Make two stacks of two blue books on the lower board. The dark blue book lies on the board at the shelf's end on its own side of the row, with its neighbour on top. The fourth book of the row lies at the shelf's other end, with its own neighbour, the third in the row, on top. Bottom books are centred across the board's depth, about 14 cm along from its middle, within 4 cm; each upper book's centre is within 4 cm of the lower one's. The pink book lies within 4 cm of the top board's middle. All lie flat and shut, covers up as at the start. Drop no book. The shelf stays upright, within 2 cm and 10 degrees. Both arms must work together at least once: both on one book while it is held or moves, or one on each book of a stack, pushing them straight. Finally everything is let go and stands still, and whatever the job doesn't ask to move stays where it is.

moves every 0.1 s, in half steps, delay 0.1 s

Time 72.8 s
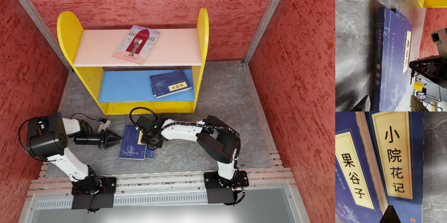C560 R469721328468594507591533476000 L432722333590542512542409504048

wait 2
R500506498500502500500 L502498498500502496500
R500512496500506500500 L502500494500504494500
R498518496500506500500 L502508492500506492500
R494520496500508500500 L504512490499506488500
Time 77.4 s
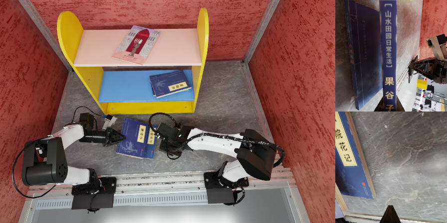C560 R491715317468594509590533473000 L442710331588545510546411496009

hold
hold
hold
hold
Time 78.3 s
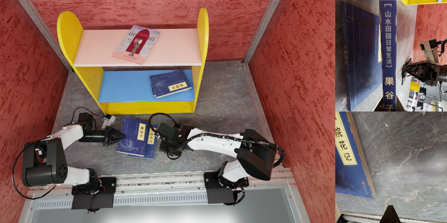C560 R491715317468594508591533475000 L442706332590540514540408504009

R466482496521450489500 L479426517461430484492
R460478498525442487500 L476434507468428494492
R460480500529438485500 L469424518486422503492
R464482500529434483500 L458414536499416512492
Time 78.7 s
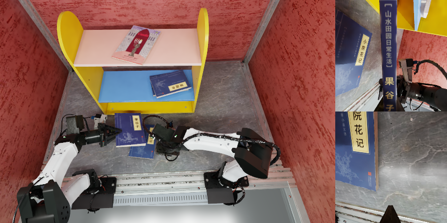C560 R487712315469595508595531499000 L440692333586535538528407522009

R464486500531430482500 L455386562515414511492
R462488498531428480500 L452356582530414509492
R460494498533426480500 L450348612534412504492
R460498498533424480500 L450344628542412498492
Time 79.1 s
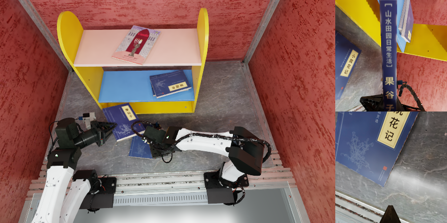C560 R481710314473596509591523534000 L439676335568536564527407525009

R462502498535424480500 L449382636536410494492
R460502500535422480500 L447414640528410491492
R458502500535422482514 L447432638525410489492
R456502502535422482506 L447430636529410489492
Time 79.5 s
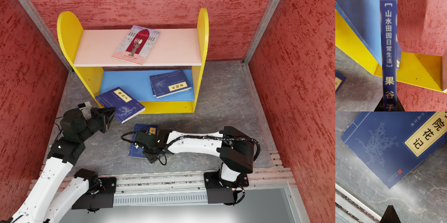C560 R476711312477596513573509568001 L438669350546537581523407529009

R456504504533422480507 L449418634533410490492
R456506508533422478500 L452412630537410488492
R455508514533424474519 L456410628539412486492
R457512518531424472515 L460412626541414486492
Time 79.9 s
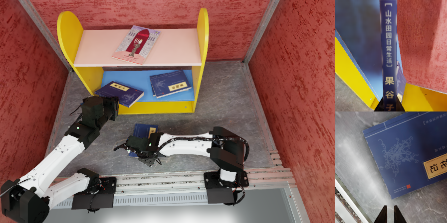C560 R470712311479596517542493590013 L437673368517542589518410540009

R455512518532424470524 L472448617531424489492
R453512520532424468517 L483484605520434493492
R451512516530426467523 L488508582510450496492
R449512514530428467515 L493516564504464498492
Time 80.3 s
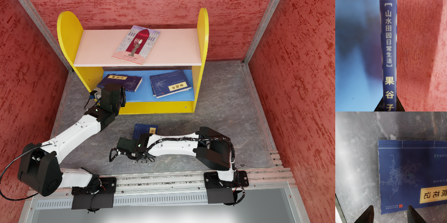C560 R461714314484596523501477597047 L438679386492545589509411545009

R459512510525440471514 L488496545508472496492
R470512509521452475507 L482482533510476496492
R484510507515468481500 L473488525510478498492
R492508506513482487500 L469492522508478500492
